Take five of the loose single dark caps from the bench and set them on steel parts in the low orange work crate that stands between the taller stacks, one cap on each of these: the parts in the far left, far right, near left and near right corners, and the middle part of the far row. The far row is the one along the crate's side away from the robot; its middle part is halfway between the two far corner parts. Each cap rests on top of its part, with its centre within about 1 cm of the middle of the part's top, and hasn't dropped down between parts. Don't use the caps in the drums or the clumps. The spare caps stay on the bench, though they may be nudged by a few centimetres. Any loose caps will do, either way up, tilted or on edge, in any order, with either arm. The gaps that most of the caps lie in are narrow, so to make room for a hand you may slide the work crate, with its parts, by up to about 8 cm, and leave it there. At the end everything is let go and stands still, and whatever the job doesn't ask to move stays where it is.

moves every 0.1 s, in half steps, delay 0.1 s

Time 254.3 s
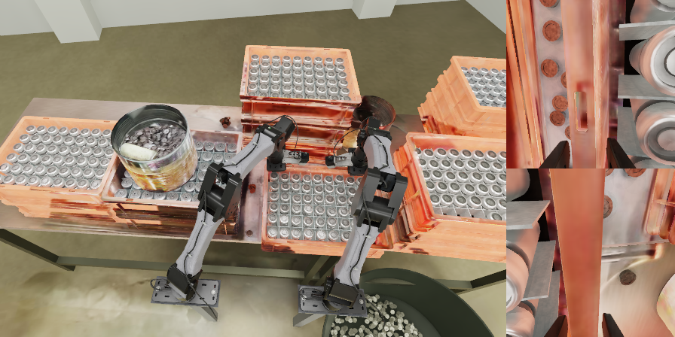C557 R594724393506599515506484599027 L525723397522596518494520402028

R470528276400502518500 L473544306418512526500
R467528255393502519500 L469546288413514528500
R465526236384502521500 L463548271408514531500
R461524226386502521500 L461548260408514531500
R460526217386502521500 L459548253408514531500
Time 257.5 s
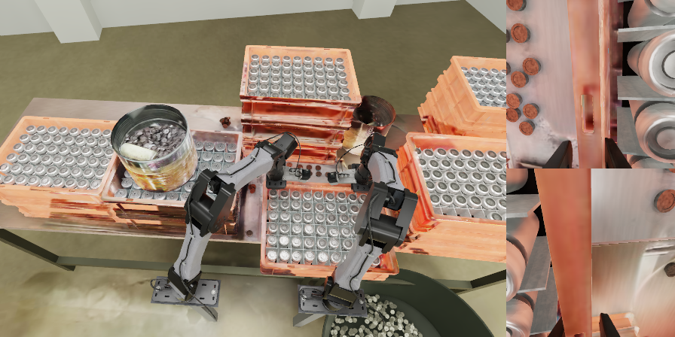C557 R594724375507599514506485599025 L524722379522596516494518402026

R497500503 L501498509
L504496508
L504496506
L504496506
L504496506
L504496506
L504494506
L504494506
L505496504
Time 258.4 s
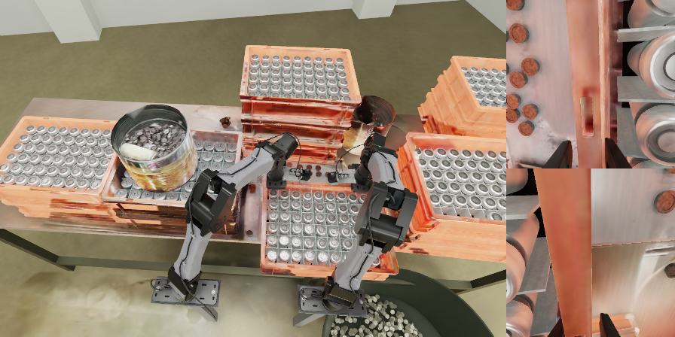C557 R594724375507599514506485599025 L524723379521596516494518402026

R496478501501500503515 L504472501
R494456500501502504515 L502450501
R486430525508506515508 L490412491502496492500
R477414545513512525500 L480378479503492484500
R461432582519520546500 L450352452502484473500
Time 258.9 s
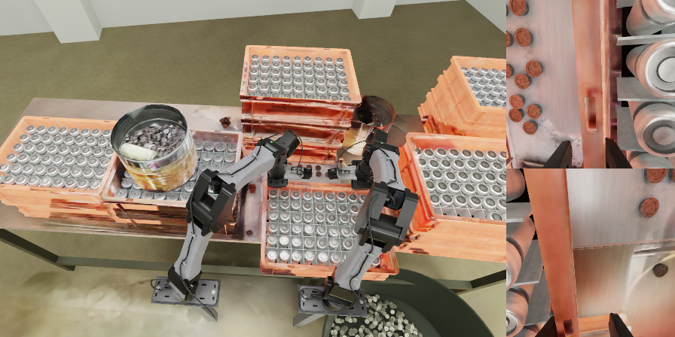C557 R592720377502599515506484599040 L525720379522596515493517402026

R449446624530528562500 L423324426501476465500
R443482650536530569500 L396326394497470457500
R427510676546528572500 L392360368487468456500
R418542686552522566500 L393406351479468455500
R411570694557518557500 L396428348475466454500
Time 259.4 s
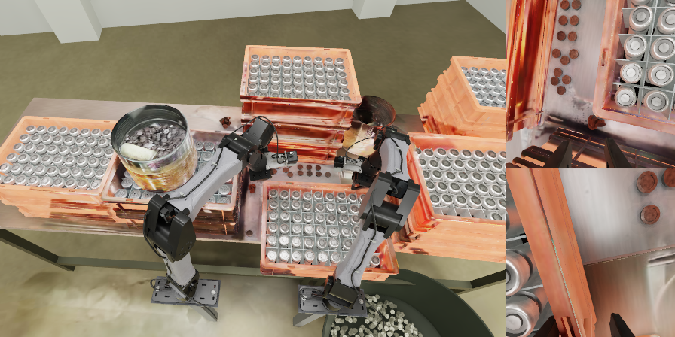C557 R591721377479598502527504596041 L511688370539586531514528405026

R500500500500500500500 L500500500500500500500
R500500500500500500500 L500500500500500500500
R511478506507496492500 L512522508496504505500
R511478506507496492500 L477542467485498506500
R508484502504498493500 L477502461494500500500
